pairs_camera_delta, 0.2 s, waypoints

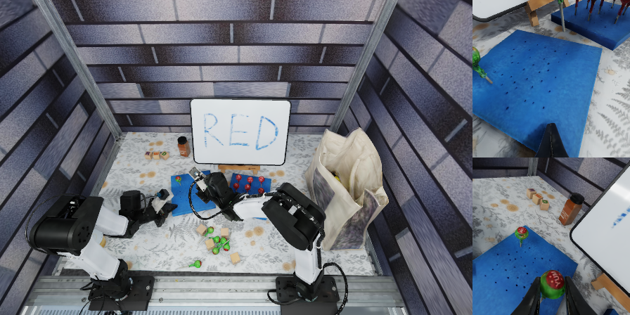R -140 90 896, -56 -31 77, 68 -70 22, 26. L -254 202 928, 68 -10 73, 60 64 -47, 0. Camera 873, 0 -64 -77

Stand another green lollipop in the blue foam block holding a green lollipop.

R: position x=-28 y=-42 z=-12 rotation rx=+8.4 ry=-9.4 rz=+0.3 grip=-26 | L: position x=-2 y=+15 z=+3 rotation rx=-4.0 ry=-0.7 rz=+0.0
